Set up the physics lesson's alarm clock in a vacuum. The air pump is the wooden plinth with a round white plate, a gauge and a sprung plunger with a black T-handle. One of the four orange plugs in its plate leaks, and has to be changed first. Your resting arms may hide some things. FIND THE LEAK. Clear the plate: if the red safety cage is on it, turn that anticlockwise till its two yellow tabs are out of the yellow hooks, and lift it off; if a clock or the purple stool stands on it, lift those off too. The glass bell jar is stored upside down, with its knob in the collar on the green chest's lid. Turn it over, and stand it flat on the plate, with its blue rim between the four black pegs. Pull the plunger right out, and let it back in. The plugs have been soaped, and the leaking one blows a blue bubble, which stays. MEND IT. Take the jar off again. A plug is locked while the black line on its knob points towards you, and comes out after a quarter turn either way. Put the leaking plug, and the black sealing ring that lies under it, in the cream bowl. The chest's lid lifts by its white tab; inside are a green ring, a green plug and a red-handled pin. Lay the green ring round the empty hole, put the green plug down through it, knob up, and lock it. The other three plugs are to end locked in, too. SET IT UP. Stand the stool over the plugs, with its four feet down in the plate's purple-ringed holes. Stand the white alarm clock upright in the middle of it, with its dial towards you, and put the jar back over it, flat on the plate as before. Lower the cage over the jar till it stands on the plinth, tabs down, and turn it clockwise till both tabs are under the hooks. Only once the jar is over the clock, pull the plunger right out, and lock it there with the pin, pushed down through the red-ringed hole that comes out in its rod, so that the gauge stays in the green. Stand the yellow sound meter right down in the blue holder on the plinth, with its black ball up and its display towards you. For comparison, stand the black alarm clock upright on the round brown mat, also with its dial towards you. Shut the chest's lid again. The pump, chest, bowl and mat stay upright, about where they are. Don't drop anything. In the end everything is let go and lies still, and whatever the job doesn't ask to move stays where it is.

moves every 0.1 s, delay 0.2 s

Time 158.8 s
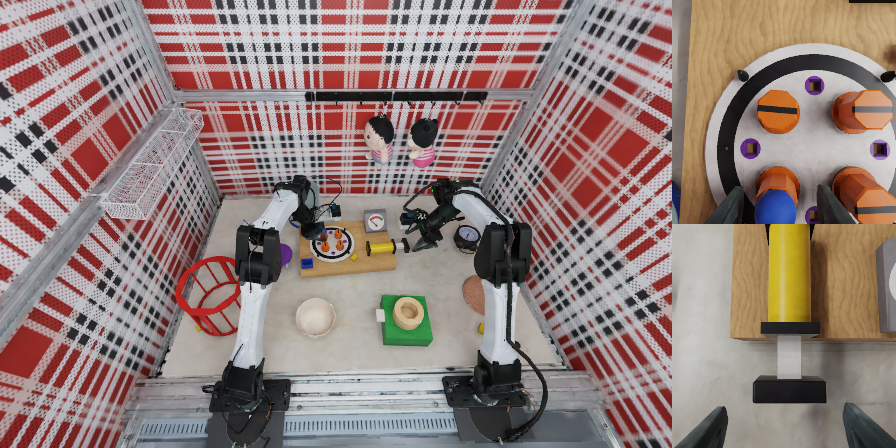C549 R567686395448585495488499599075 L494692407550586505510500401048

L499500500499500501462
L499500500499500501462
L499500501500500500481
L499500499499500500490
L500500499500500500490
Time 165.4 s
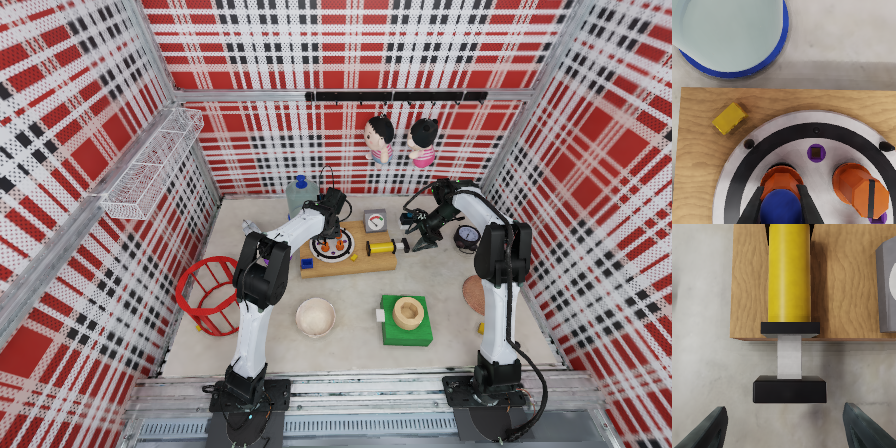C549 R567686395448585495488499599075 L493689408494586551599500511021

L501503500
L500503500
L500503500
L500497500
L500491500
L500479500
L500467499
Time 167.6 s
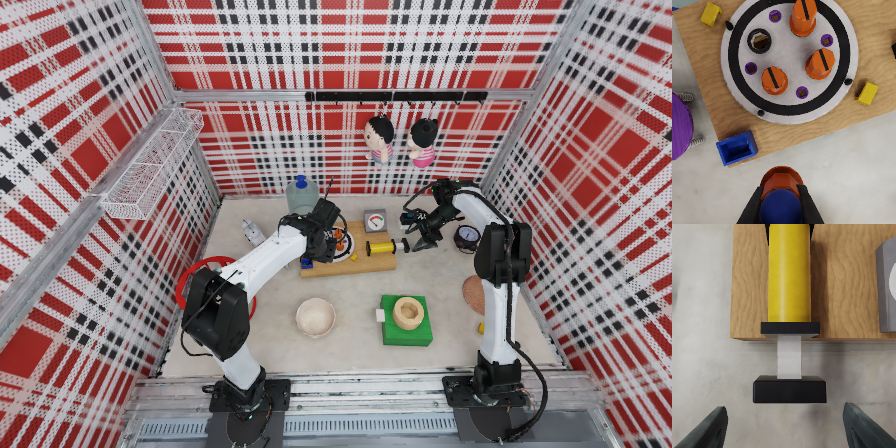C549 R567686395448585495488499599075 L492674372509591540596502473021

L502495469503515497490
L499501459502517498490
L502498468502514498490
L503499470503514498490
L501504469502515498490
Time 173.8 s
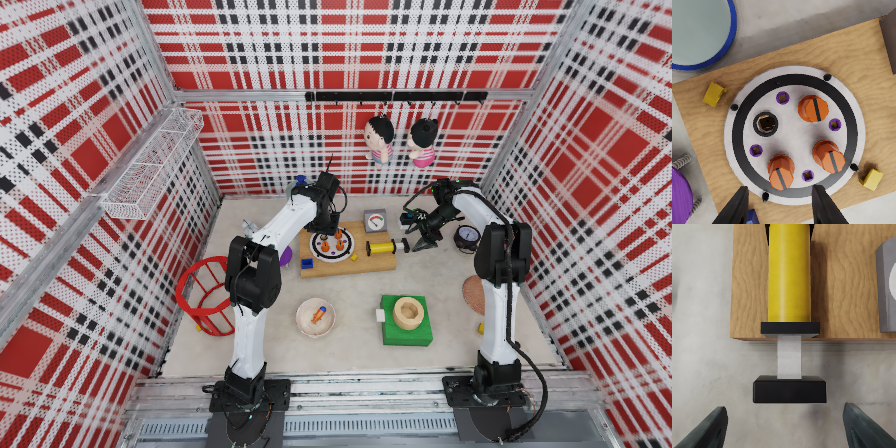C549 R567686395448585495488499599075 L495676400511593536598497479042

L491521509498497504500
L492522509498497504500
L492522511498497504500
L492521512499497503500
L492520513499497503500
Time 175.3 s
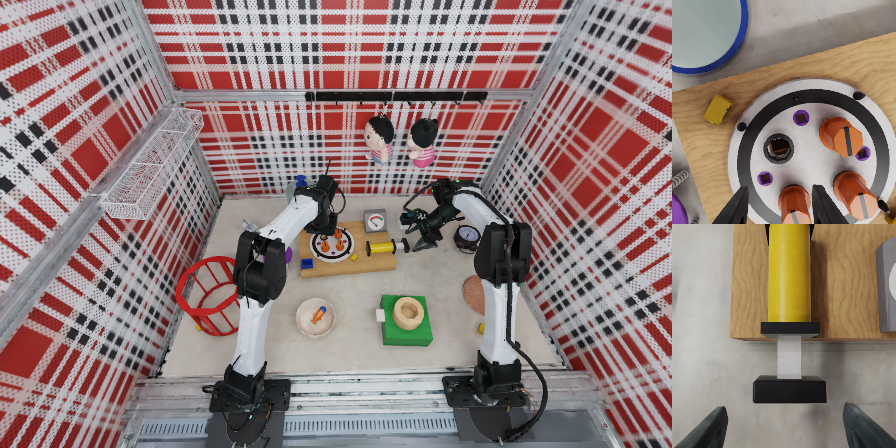C549 R567686395448585495488499599075 L493684405507594534599499484042

L500503499
L500503498
L500503498
L500503498
L500502498
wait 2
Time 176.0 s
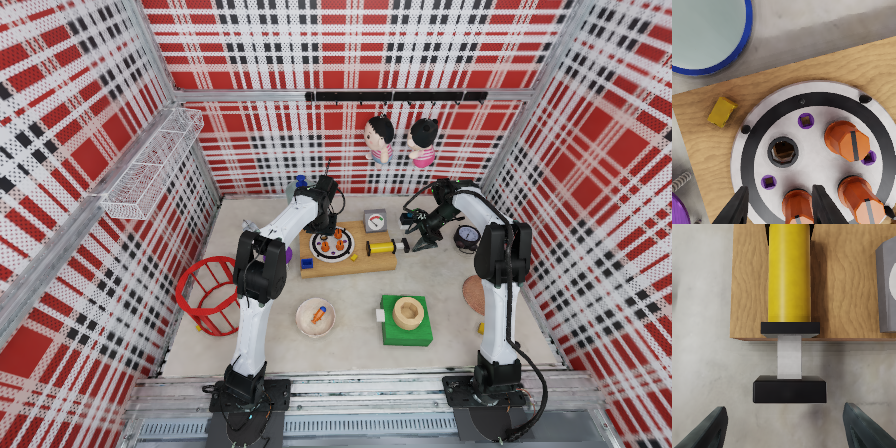C549 R567686395448585495488499599075 L492684405506594535599500484042

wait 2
L501506503
L501513506
L502518508
L501518508
L501512507
L500507507
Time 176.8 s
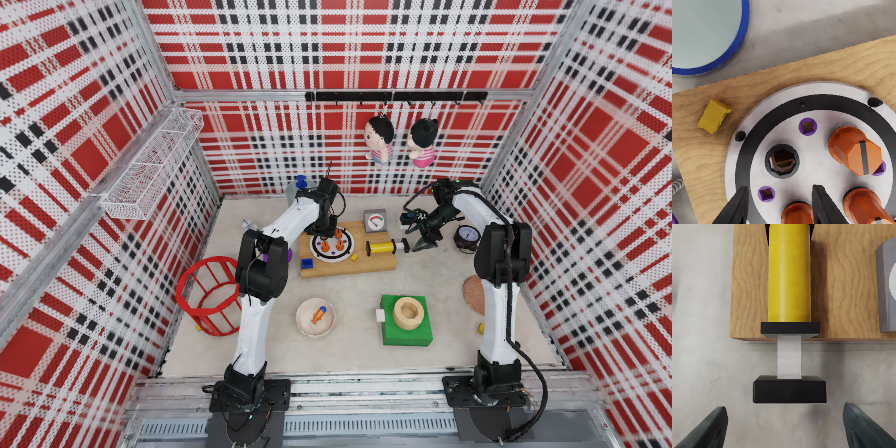C549 R567686395448585495488499599075 L493689406505594533599500484042

L501505506
L500504504
L500506503
L500507503
L500506503
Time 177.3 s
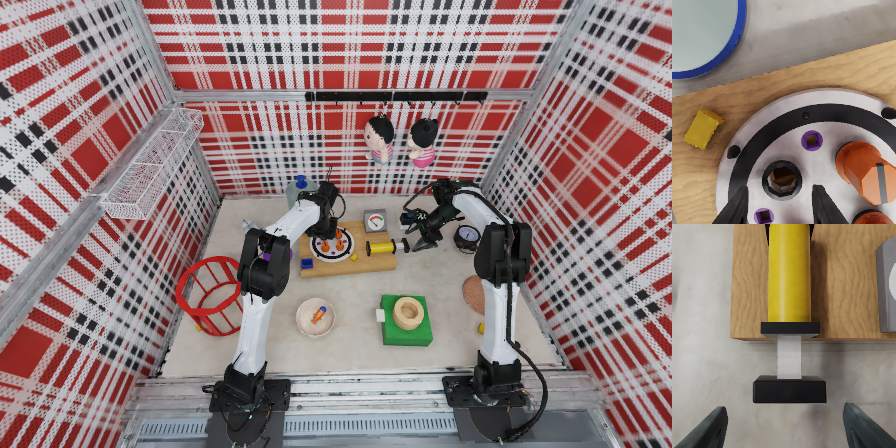C549 R567686395448585495488499599075 L493692407505594534599500485042

L500505502
L500504502
L500503502
L500503503
L500502502
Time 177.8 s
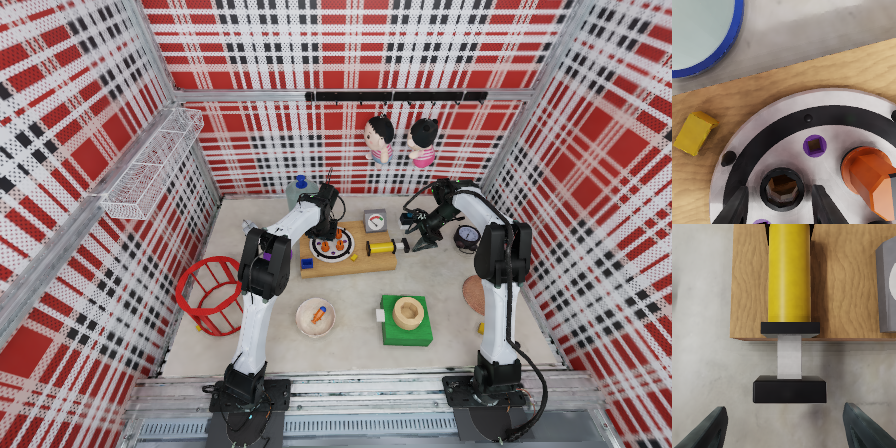C549 R567686395448585495488499599075 L493694407505594534599500485042

L500502502
hold
hold
L500501501500501500473
L500501500499501500473
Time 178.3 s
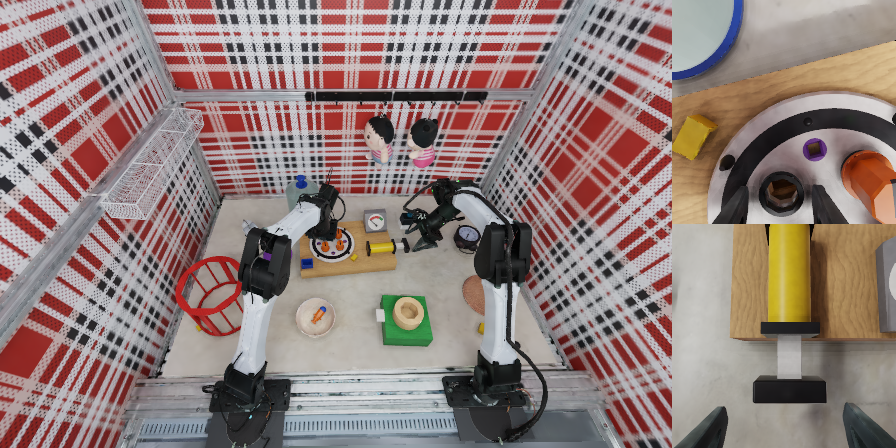C549 R567686395448585495488499599075 L493695408505594534599500485042

L500501500499501500485
L501501499499501500489
L501501499499501500489
L501501499499501500489
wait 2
L500494499
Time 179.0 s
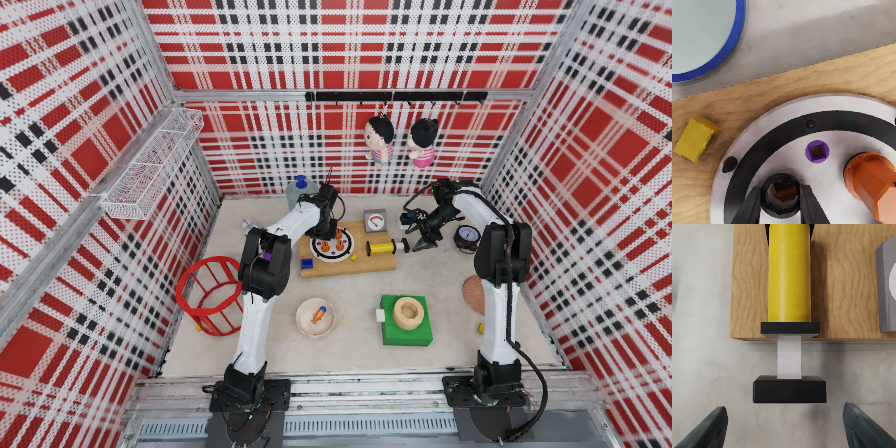C549 R567686395448585495488499599075 L493695408505594535599500485026

L500486499
L501475499
L501463499
L501467499
L501478497
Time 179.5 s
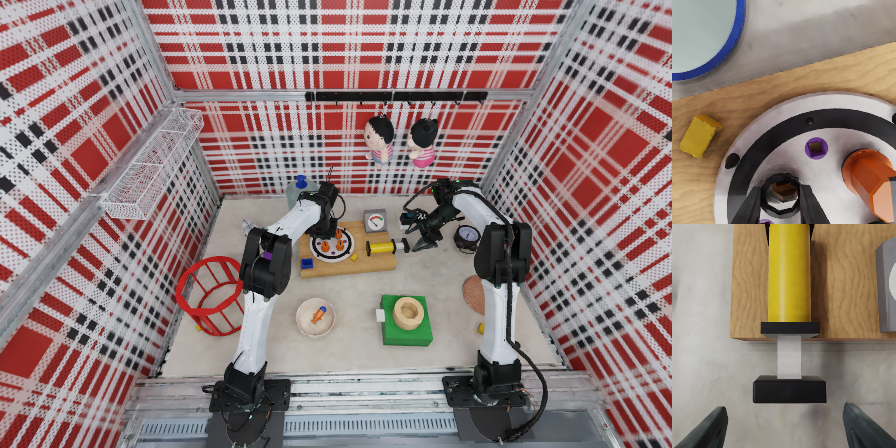C549 R567686395448585495488499599075 L493691408505594533599501484026

L499490495
L500492496
L501491499
L502490500
L502490500
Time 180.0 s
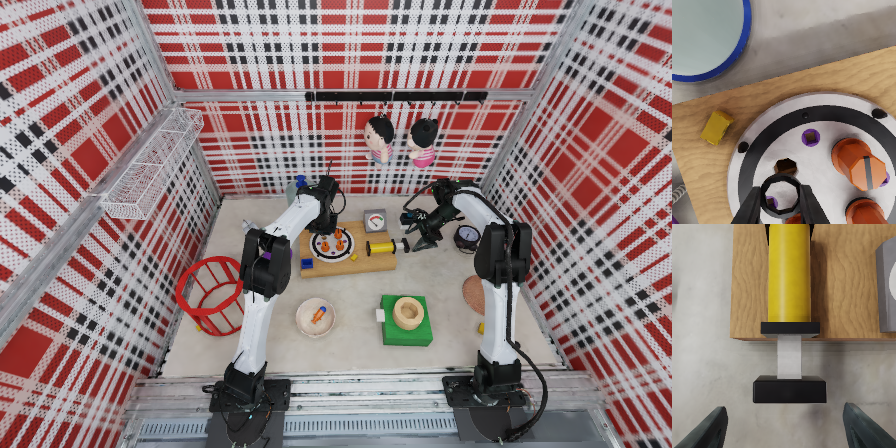C549 R567686395448585495488499599075 L492688408504595532599501484026

L502490500
L501490501
L501491501
L501491501
L501491501
L500491501
L500492501
L500494501
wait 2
L500502500
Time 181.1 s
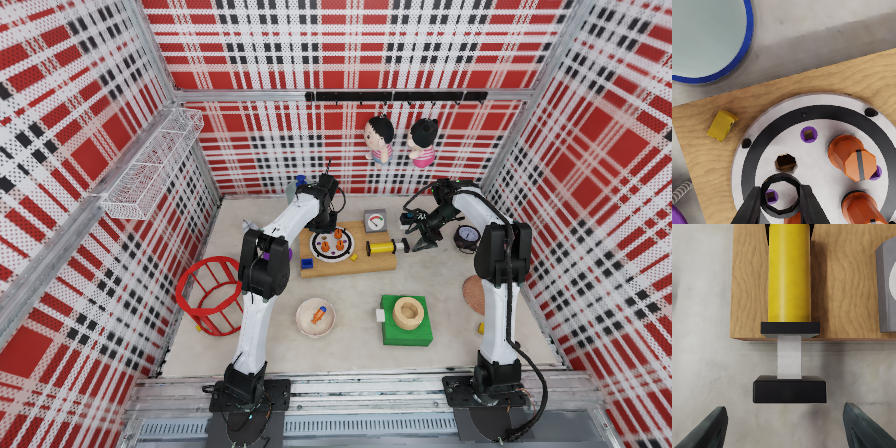C549 R567686395448585495488499599075 L492685408505594534599501484026

L500502500
L500502500
L500502500
L500502500
L500502500
L500502500
L500502500
L504491494501500501490
L508481487
L514474476503500501490
L518470467504501502490
L518472462504500503490
L514482460504499504490
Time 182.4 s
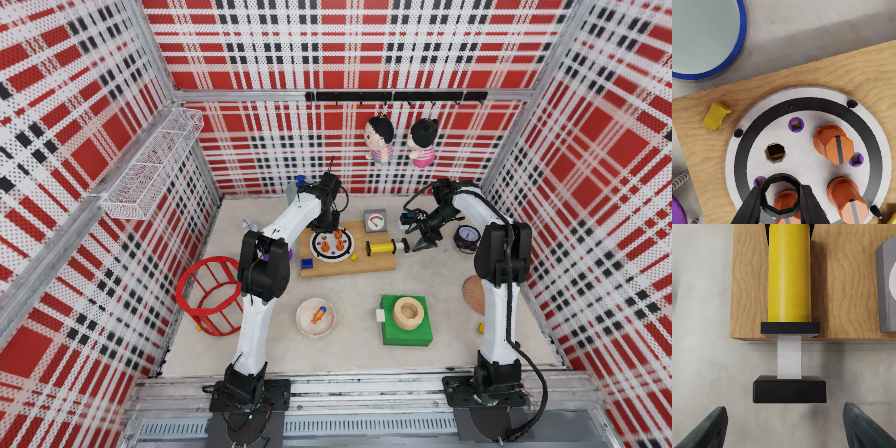C549 R567686395448585495488499599075 L496681404506593535599500484026

L509492459503498505490
L507498459503497505490
L506496461506497504490
L506494462508497503490
L504494462508497503490
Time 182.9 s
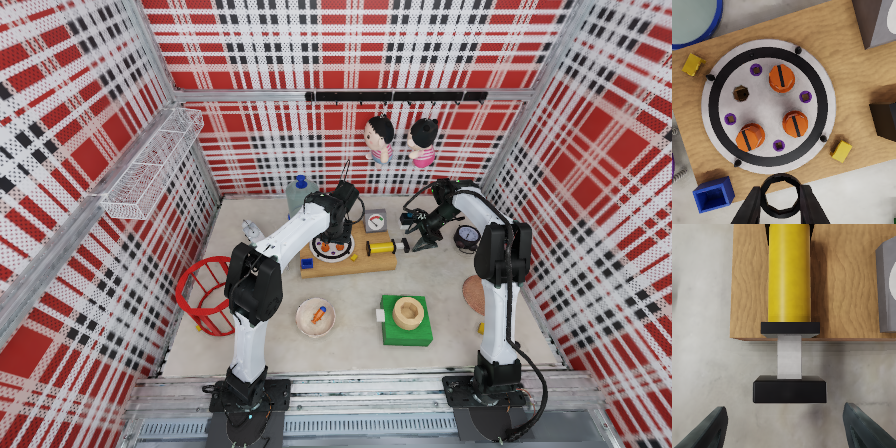C549 R567686395448585495488499599075 L504673387505592539598503481026

L501494463509497502490
L498497463509497502490
L496499462509497502490
L493499463510497501490
L491500463510497500490
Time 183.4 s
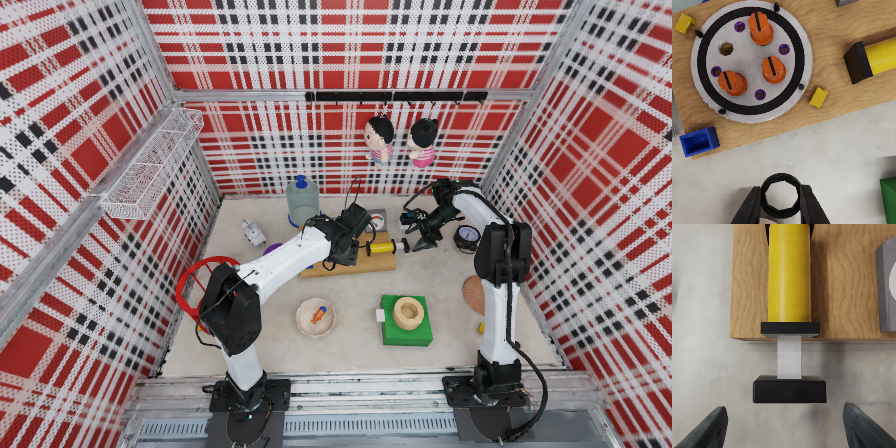C549 R567686395448585495488499599075 L506670367505588546598505480026

L488502463510496500490
L486503465511496500490
L484506466511497499490
L481507466511497499490
L479510469511497498490
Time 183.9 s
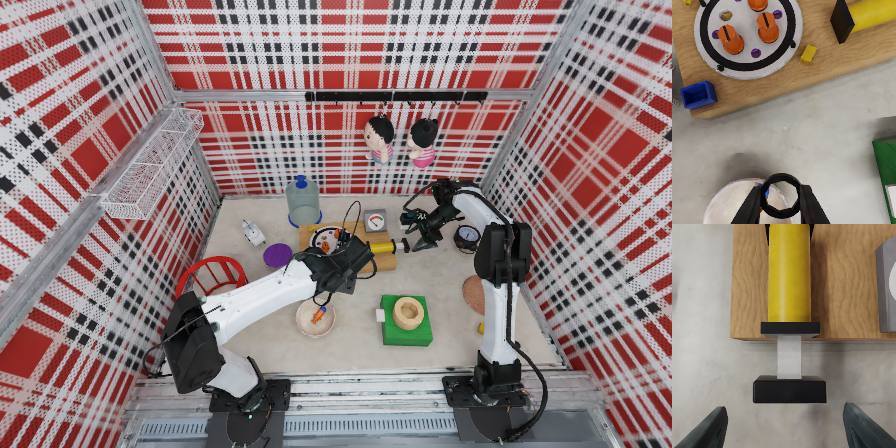C549 R567686395448585495488499599075 L504669350508584554598505479026

L478513471512497497490
L477517473512496496490
L479526478511496496490
L482532485510496496490
L486528493508495498490
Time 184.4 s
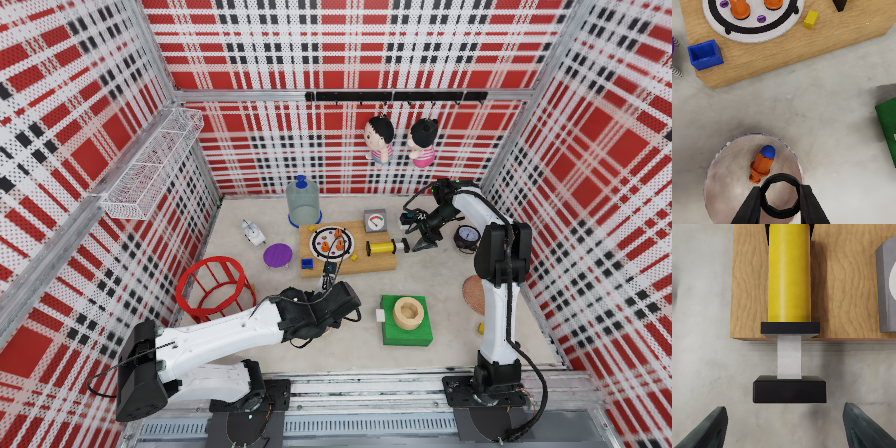C549 R567686395448585495488499599075 L497674334514577562597501476026

L493527500507496499490
L498526505506496499490
L498532506505497500490
L498534506504497501490
L499526505504498501490
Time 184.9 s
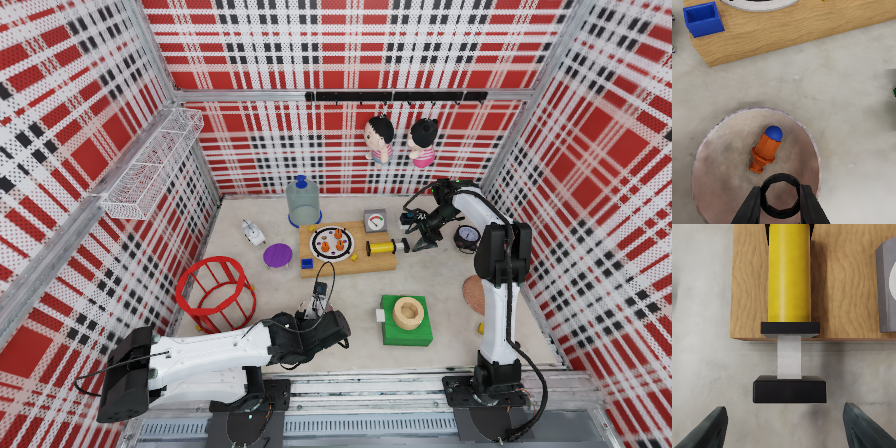C549 R567686395448585495488499599075 L493686330516573566598498478026

L500516506504498501490
L500507505504498500514
L497505505504498502513
L494506504503498503510
L492507503503498504500
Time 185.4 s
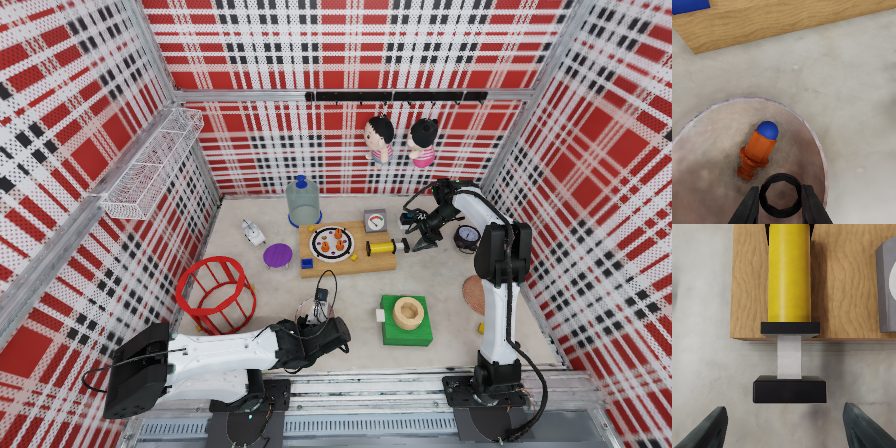C549 R567686395448585495488499599075 L494692330518572567598496478033

L492508503502498505500
L492507503502498505500
L493494502502498504500
L495480501502499503500
L497469500
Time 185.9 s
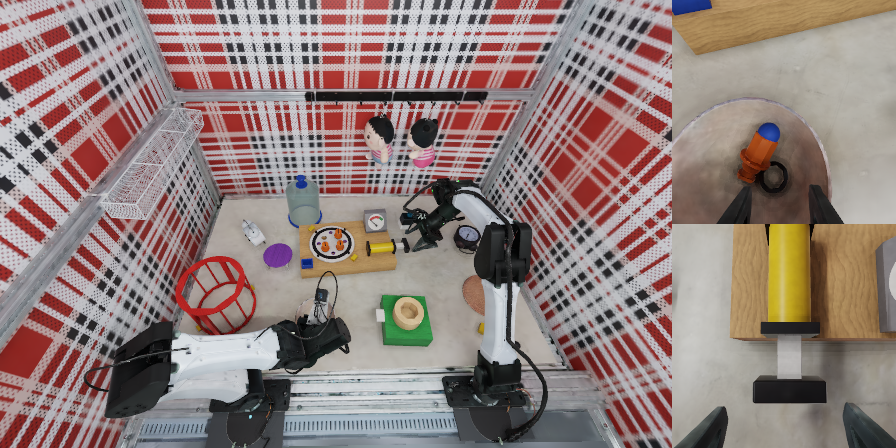C549 R567686395448585495488499599075 L494693331516571568598498479038

L500460501
L499471500
L496485498
L495496497499500503500
L497497498
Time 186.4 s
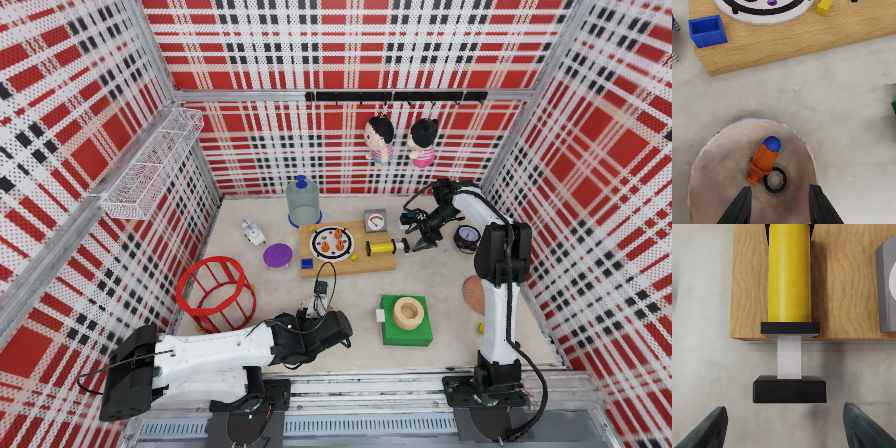C549 R567686395448585495488499599075 L494684332515570570598498481038

L499495499
L500495499
L501495499
L502495500
L501497500
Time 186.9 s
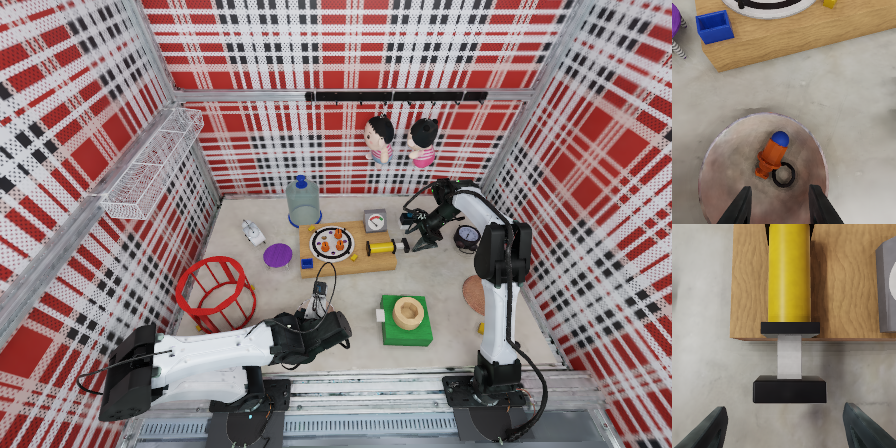C549 R567686395448585495488499599075 L492684331513571569598501481038

hold
hold
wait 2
R507489499500502500500 L506494500497506502500
R515477498500505499500 L511488499494511503500
R523466496501511498500 L516490497491516504505
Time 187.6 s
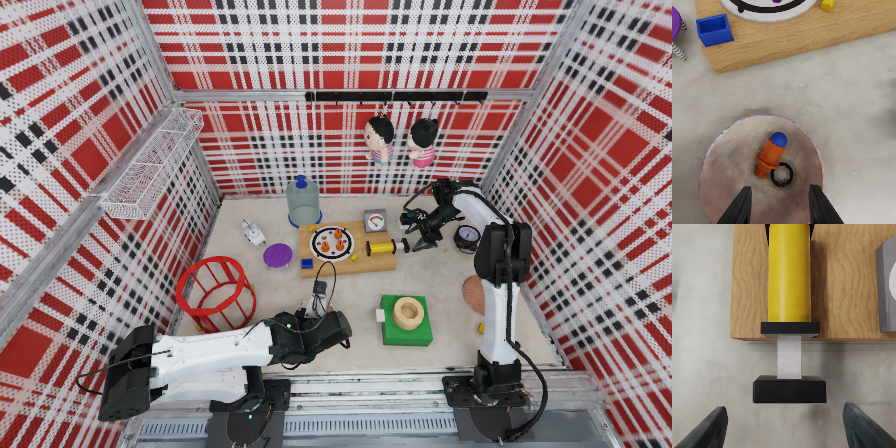C549 R567686395448585494488499599075 L492683331514571569598500480038

R528456494502516497500 L517499495489519506505
R525456493502516496500 L514509493489518507500
R524459488501518495500 L516514492488521508500
R525466486499521495500 L520514491488524506500
R528469483498525495500 L525512492488527504506
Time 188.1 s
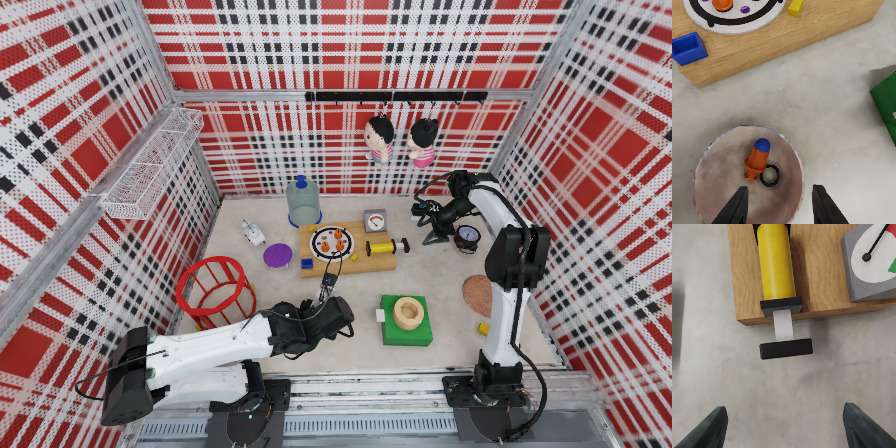C549 R575674394449586504502497600075 L497678332521576562594502466042

R530467484499527495500 L528511492489529502506
R530466484501528496500 L531510493490530499505
R529467485502528496500 L532508494491531497500
R529468483502528497500 L532507495493531495500
R529469484502528497500 L533505495494532494500
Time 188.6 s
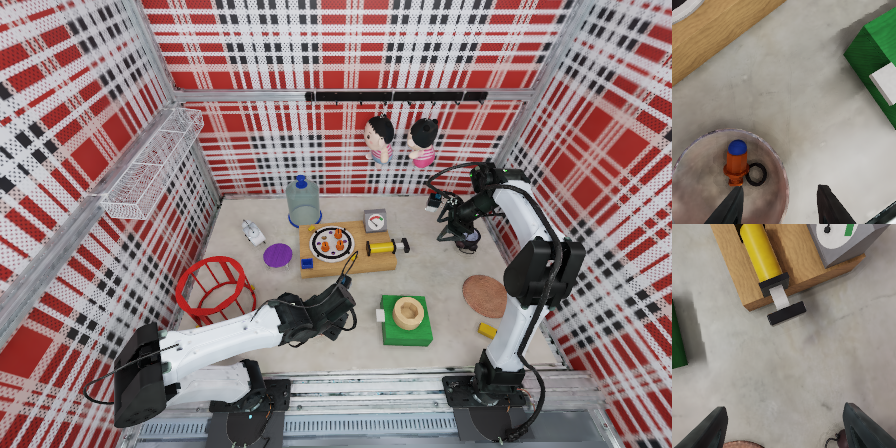C549 R585662387456588517531497595075 L503683330529584545582503442049

R528470482503528498500 L533503496496532492505
R528471480503528499500 L532502497497532490505
R526473478503527499500 L531500498499532488505
R524475479503526499500 L531499498500532487500
R517484486502518499500 L525499496500525489500
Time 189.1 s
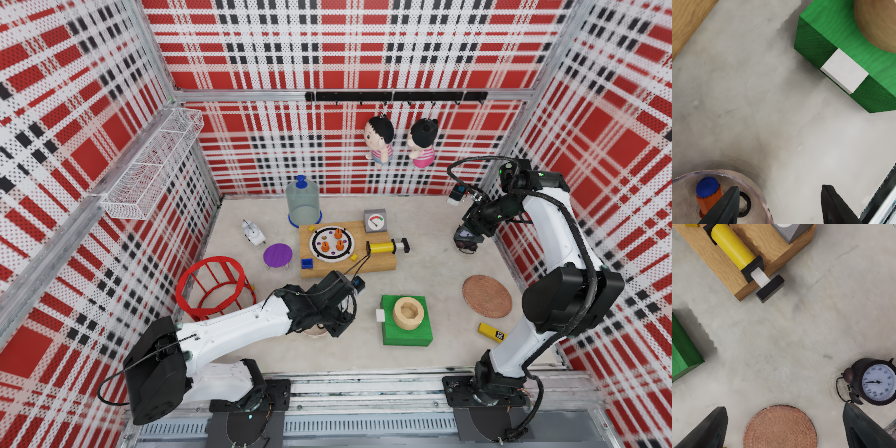C549 R594649379465588532560494580075 L510686330543586529560497420054

R510493494501511499500 L524499496501525489500
R507499500500506499500 L523499498502526487500
R505502502500504499500 L523500500503528485500
R505501502500503499500 L523500500504529484500
R505501502500503499500 L524501499506529483500
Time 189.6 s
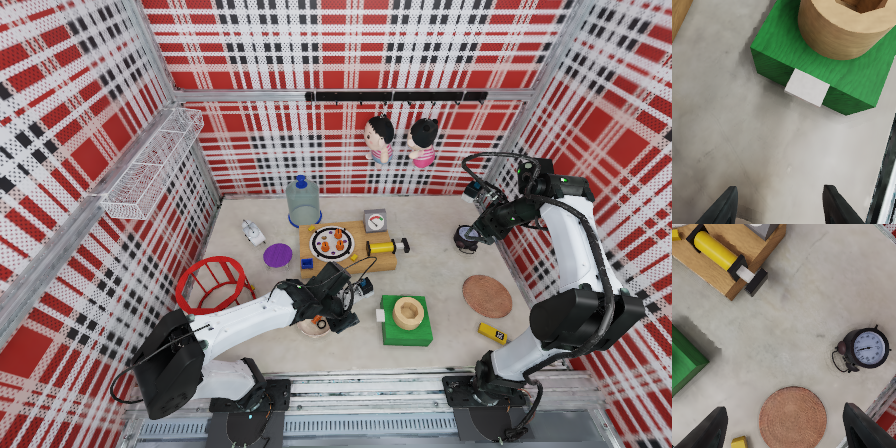C549 R598644374471587539572493569075 L516686332556581516537494407055

R504501503 L524502498506529483500
R503500503 L519502495505523485500
R502500503 L516503494503518488500
R501500502 L514503492502514489500
R500500502 L514505494501512491500
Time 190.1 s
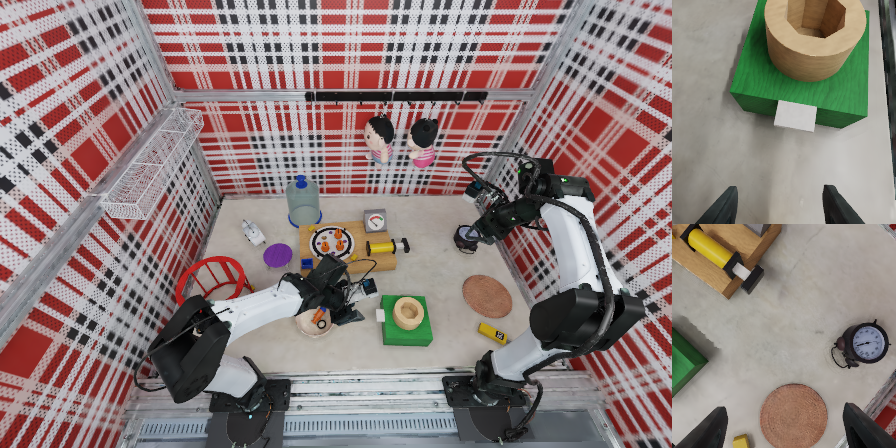C549 R599644374473588539574493567075 L522687334569572505510498401055

L512507494500511492500
L512508494500510492500
L512507493500510492500
L509506493499509493500
L506504492498508494500
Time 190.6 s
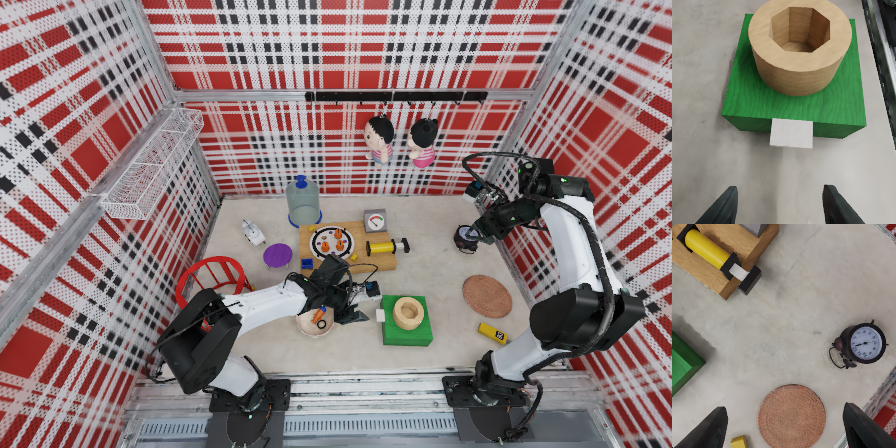C549 R600644374473588540574492567075 L525688335573569503503501400056

L504503492498507495500
L503502491498506495500
L503503492497505496500
L503503492497505496500
L502503492497505496500
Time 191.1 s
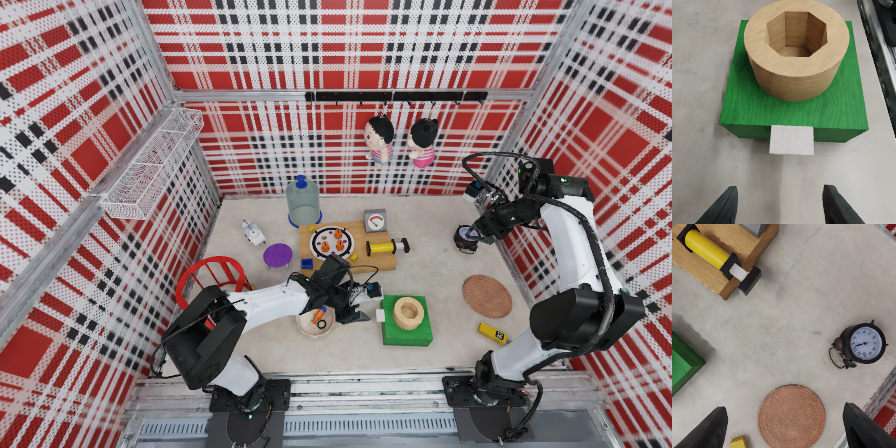C549 R600644374473588540574492567075 L527689335574567501500502400056

L501502494498503497500
L501501496498502498500
hold
hold
hold
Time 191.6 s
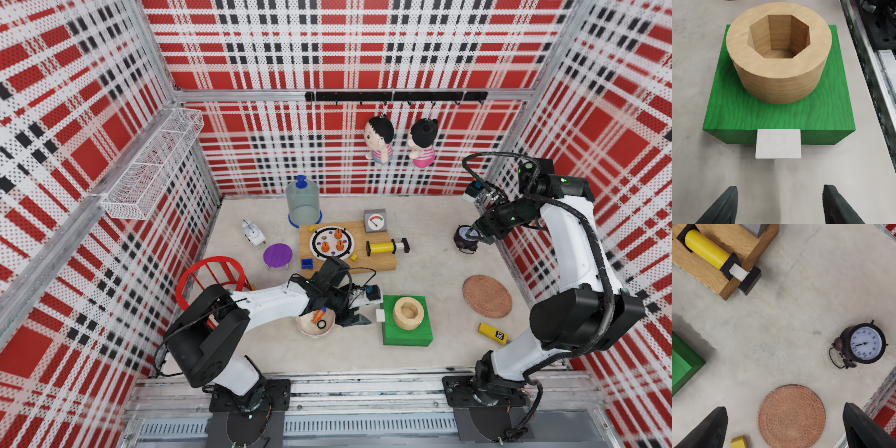C549 R600644374473588540574492567075 L527690332576564496496500400056

hold
hold
L505505502
L510510502501500501500
L510510502
L512507502
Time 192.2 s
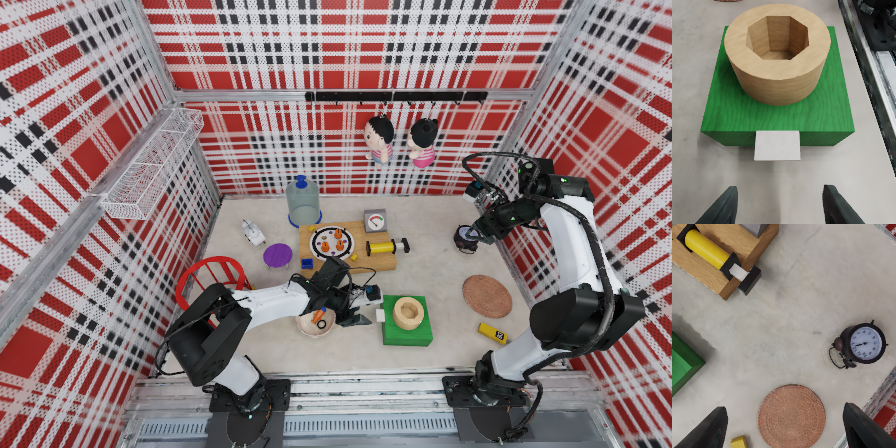C549 R600644374473588540574492567075 L528690333577564496495499400056

L512504503503499500500
L512504503503498500500
L511504504502498500500
L510503504502498500500
L510504504502498500500
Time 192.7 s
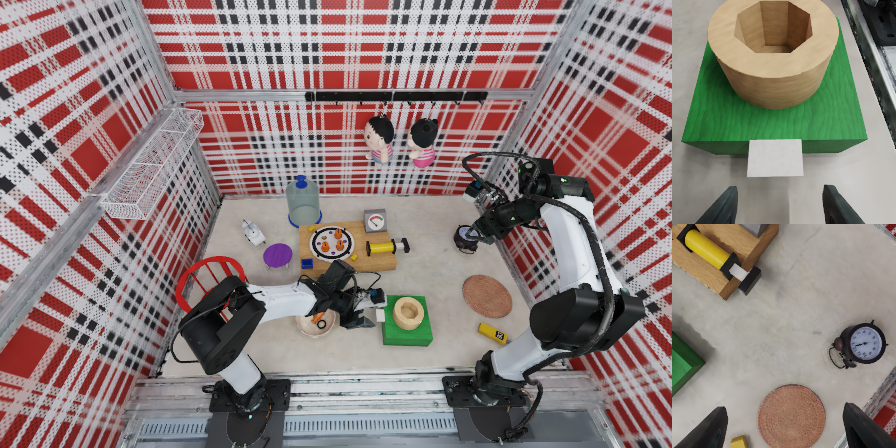C549 R600644374473588540574492567075 L531694332576564494493499400056

L509502504502498501500
L508501504502498501500
L508500504502498501500
L507498505503497500500
L507497505503498500500
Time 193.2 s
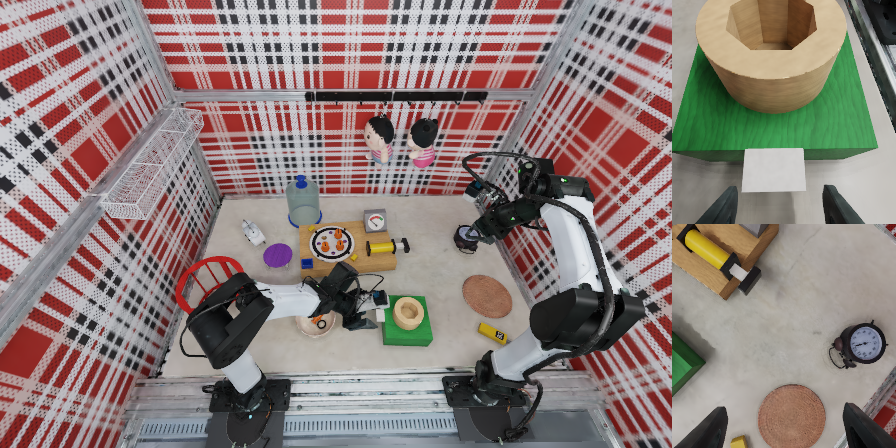C549 R600644374473588540574492567075 L532697332576565494493498400056

L506496505502498500500
L505497504
L504497504
L504497504
L504498503
L502499502
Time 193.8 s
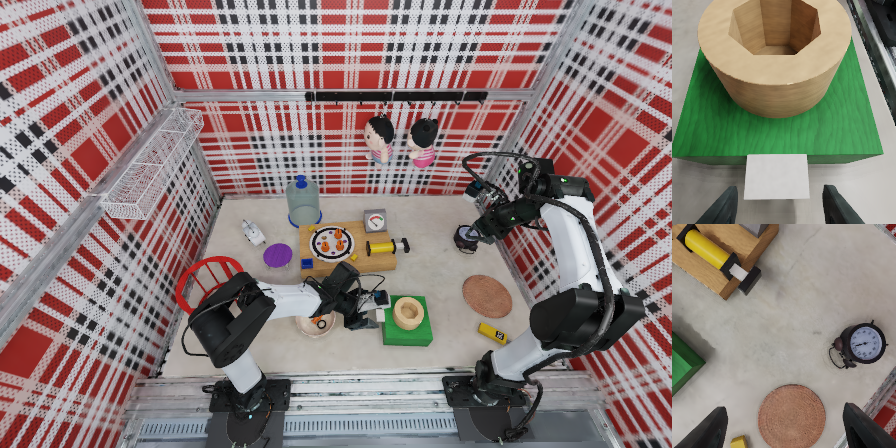C549 R600644374473588540574492567075 L533697333576564495494499400056

hold
hold
hold
hold
L500500499500500500495
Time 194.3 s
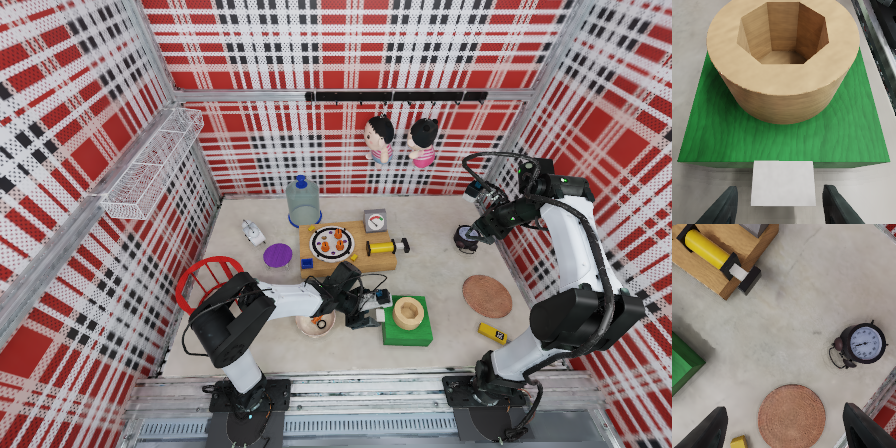C549 R600644374473588540574492567075 L534696333576565497495500400056

L500500500500500500495
L500500500500500500495
L500500499500500500495
L500500499500500500495
L500500500500500500495
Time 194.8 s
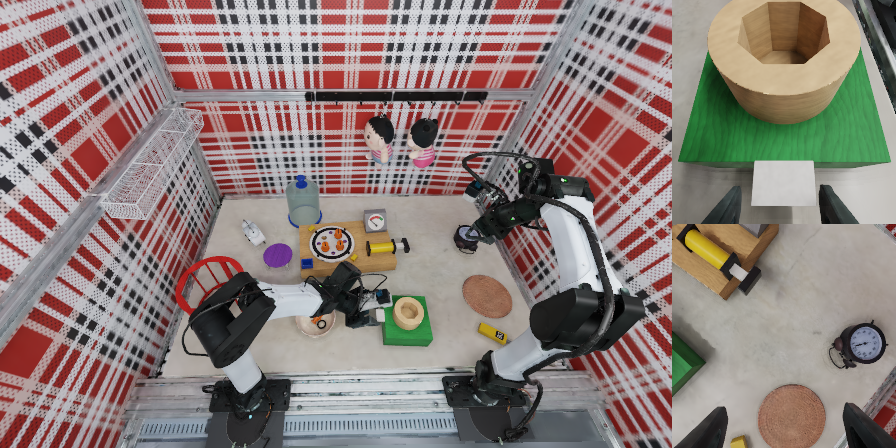C549 R600644374473588540574492567075 L534696333576565497495500400050

L500500500500500500495
L500500500500500500495
L500500500500500500495
L500500500500500500495
L500500500500500500495
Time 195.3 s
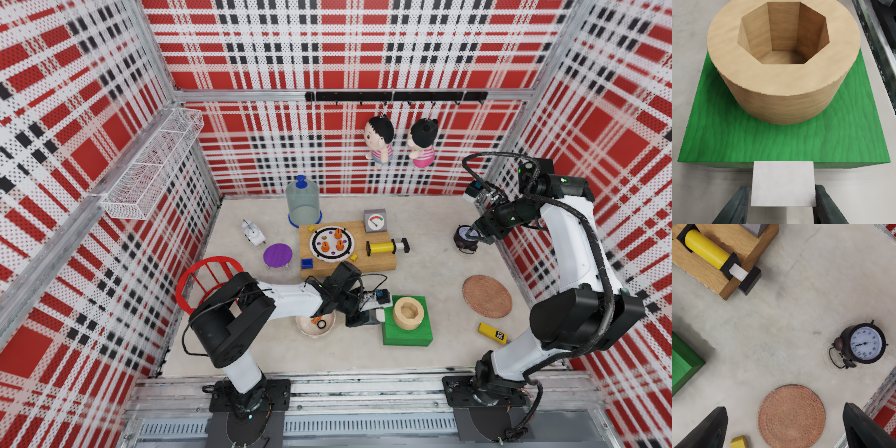C549 R600644374473588540574492567075 L534696333576565497495500400040

L500500500500500500495
L500500500500500500495
L500500500500500500495
L500500501500500500495
L500500500500500500509
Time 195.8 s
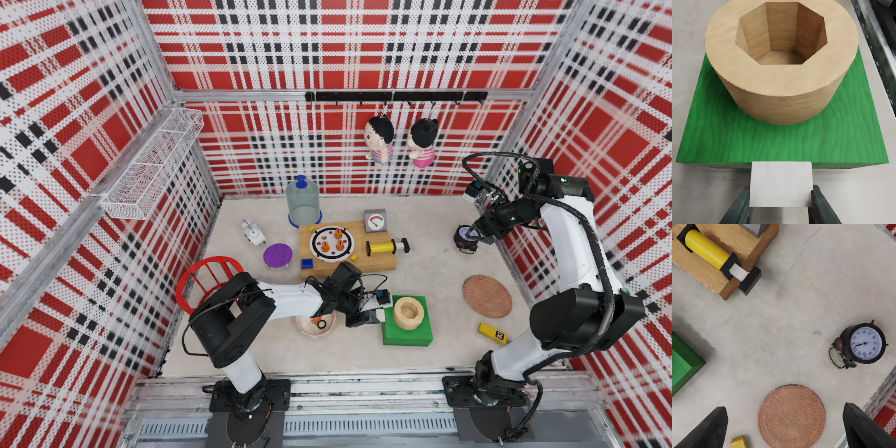C549 R600644374473588540574492567075 L534696333576565497495500400036

L500490500
L501481500
L505465499500500501500
L509451499
L517441498502500499500
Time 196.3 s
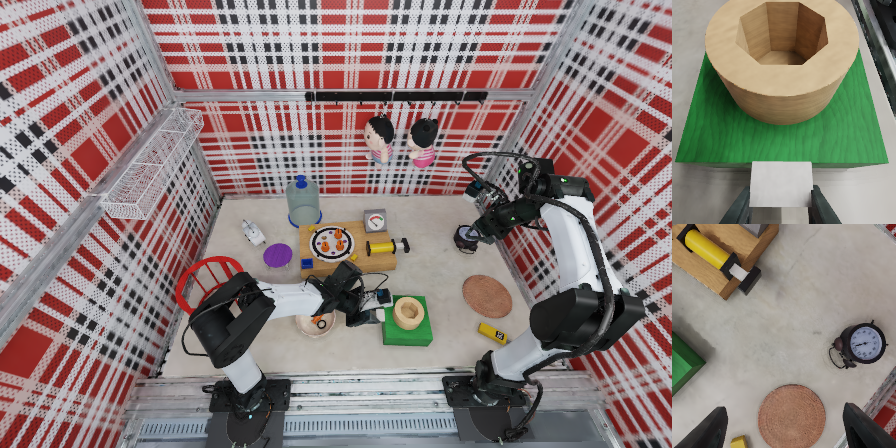C549 R600644374473588540574492567075 L534695333575566496495499400036

L521439497502500499500
L525445496
L527451495500499501500
L530459495
L533468496498498504500
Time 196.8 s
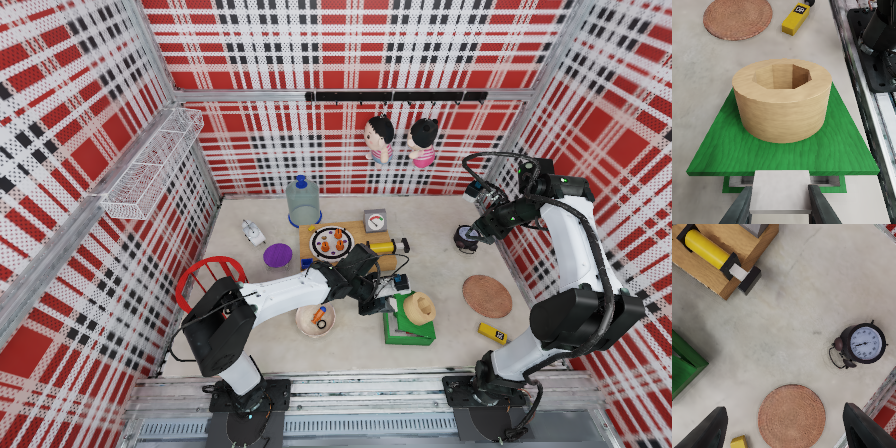C549 R600644374473588540574492567075 L543675333575566497494502400036

L534477496497498505500
L536481496498498505500
L525489497498498504500
L526494497498498504500
L530496496498499504500
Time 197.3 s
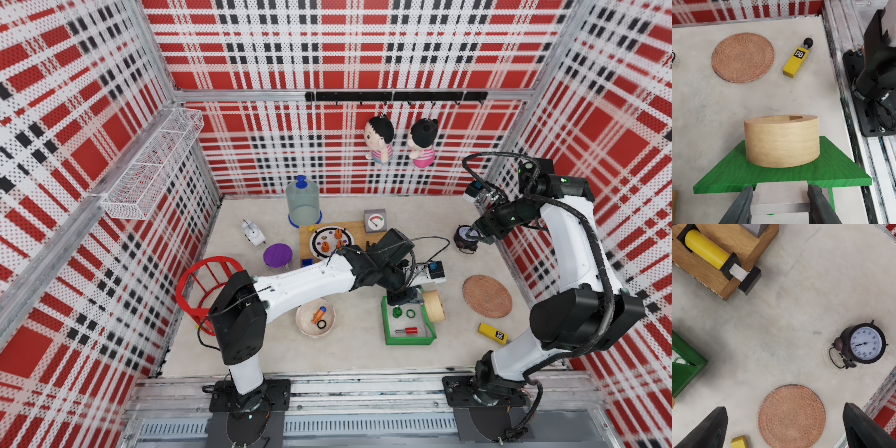C549 R600644374473588540574492567075 L559661333574567497494502400036

L529497496499499503500
L528501496
L523504495499499503500
L524504495499500503500
L516505495
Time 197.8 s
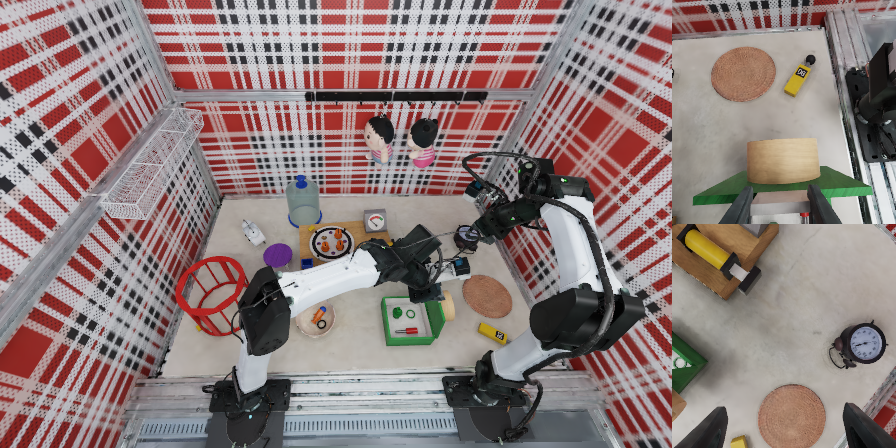C549 R600644374473588540574492567075 L571659333573569498495502400036

L512507495
L511507495
L513507495
L512508494
L508508494
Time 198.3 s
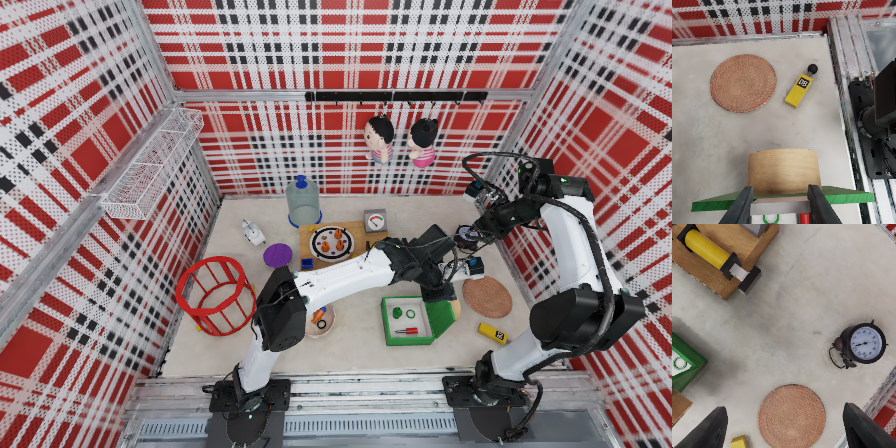C549 R600644374473588540574492567075 L578659333572569498496502400036

L508508494
L509508494
L510509494499501503500
L508509494499501503500
L505508494
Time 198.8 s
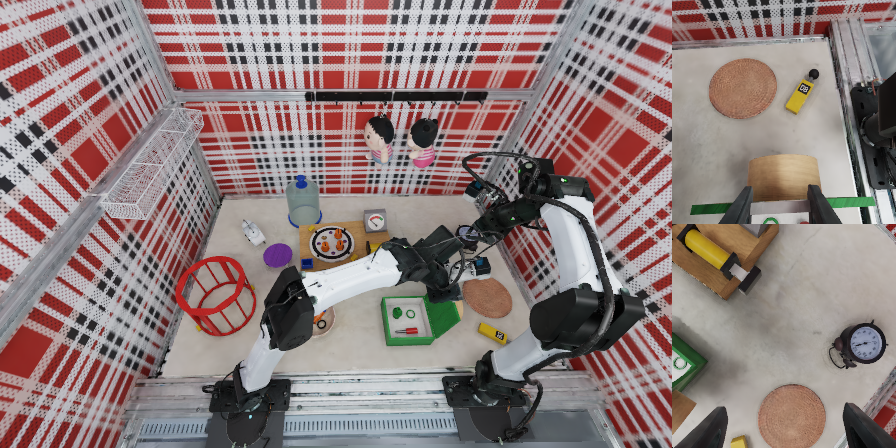C549 R600644374473588540574492567075 L581659333572569498496502400036

L502507494
L501507494
L500507494
L500507494
L500507494
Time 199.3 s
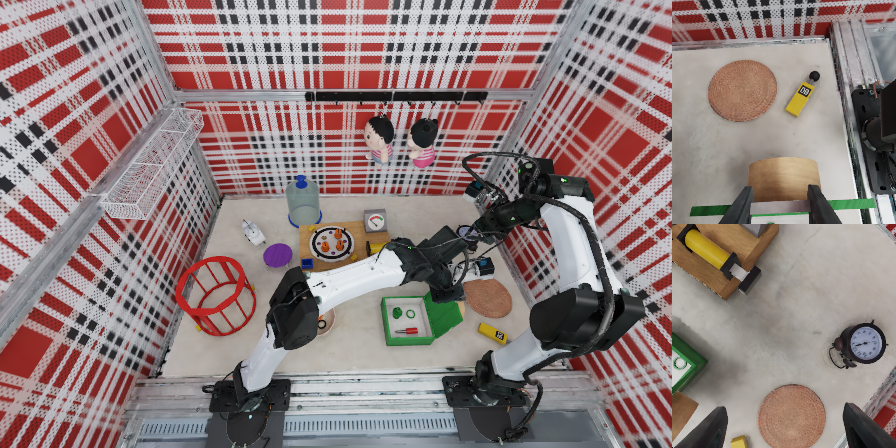C549 R600644374473588540574492567075 L583660333572570499496502400036

L500507494
L499507495
L499506496
L498506497
L498506497
